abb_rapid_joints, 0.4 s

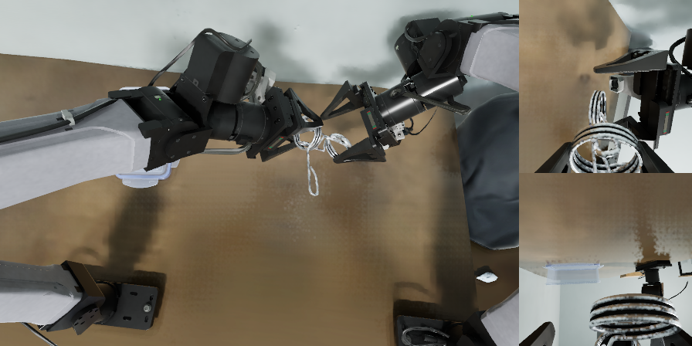R joints 14 115 86 -63 -52 89, 321 -88 122, -22 77 -60, -97 -24 5, 91. L joints -40 92 60 -6 25 -70, 300 -29 167, 28 -77 -57, 16 -55 82, 56. Camera 52 -1 565, 39 9 -92, 10 -99 -5
T_ROB_R: MoveAbsJ [14.0,114.7,85.6,-63.4,-52.4,89.3], vmax, fine, tool0;
T_ROB_R: g_MoveTo 91.2;
T_ROB_L: MoveAbsJ [-40.1,92.1,59.8,-5.6,25.0,-70.3], vmax, fine, tool0;
T_ROB_L: g_MoveTo 56.1;

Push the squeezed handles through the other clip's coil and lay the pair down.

T_ROB_R: MoveAbsJ [13.4,116.5,84.6,-64.2,-51.0,88.4], vmax, fine, tool0;
T_ROB_R: g_MoveTo 92.0;
T_ROB_L: MoveAbsJ [-40.2,91.9,59.7,-4.9,24.8,-70.6], vmax, fine, tool0;
T_ROB_L: g_MoveTo 16.0;
